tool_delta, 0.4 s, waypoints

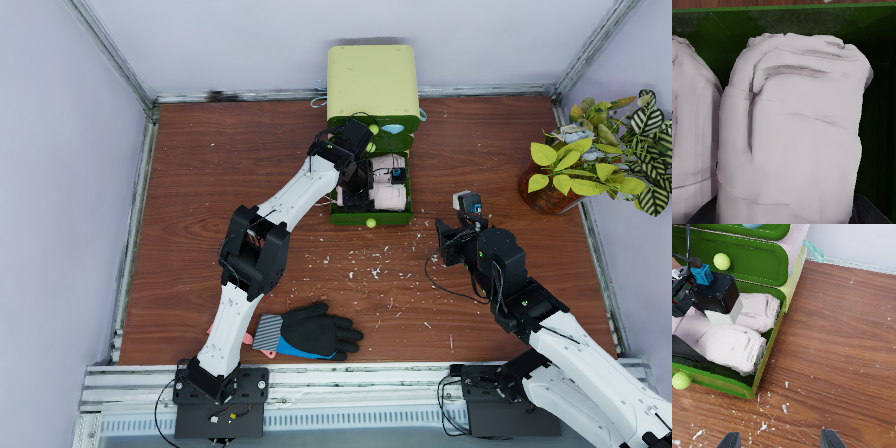R 220 758 293, -23 50 83, 96 -1 27, 41. L 67 885 411, 44 90 7, 1 7 -100, 64. Camera 927, -2 93 35, 100 2 0

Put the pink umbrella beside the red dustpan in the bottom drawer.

R451417563479518510501 L494498498499499499501
